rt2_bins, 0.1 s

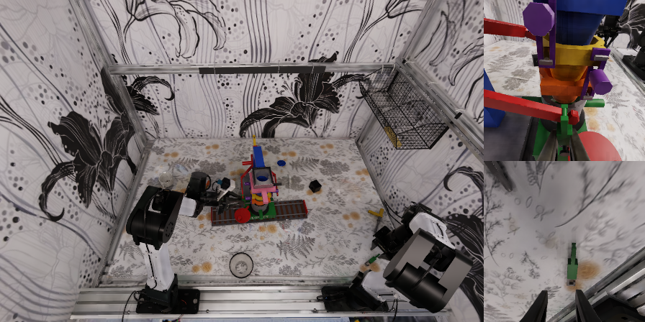R 138 -418 59, -1 13 -99, -86 -50 -6, 29. L 323 65 111, 4 -98 -21, -99 -6 8, 12. Camera -129 58 897, 64 0 -77, -1 -100 -1

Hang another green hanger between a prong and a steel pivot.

0 128 128 128 128 129 128 169 128 128 128 128 128 128 255
